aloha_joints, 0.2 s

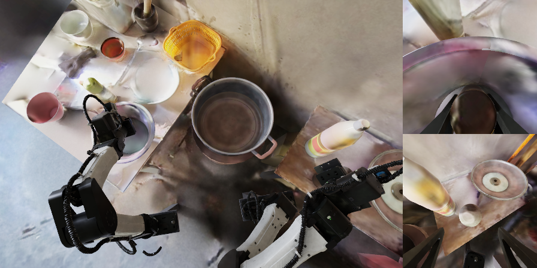R joints -59 34 44 -55 14 7, 68 -422 207, 14 -72 -68, -96 -27 9, 93. L joints 9 104 51 1 1 0, 426 295 36, 62 9 -78, 15 -99 1, 49. Camera 131 -33 826, 23 1 -97, -16 -99 -5
[0.155, 1.807, 0.895, 0.019, 0.011, -0.004, 0.53, -1.028, 0.593, 0.769, -0.963, 0.250, 0.125, 0.99]

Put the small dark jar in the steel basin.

[0.164, 1.806, 0.885, -0.005, 0.011, 0.010, 0.08, -1.028, 0.593, 0.769, -0.963, 0.250, 0.125, 1.00]
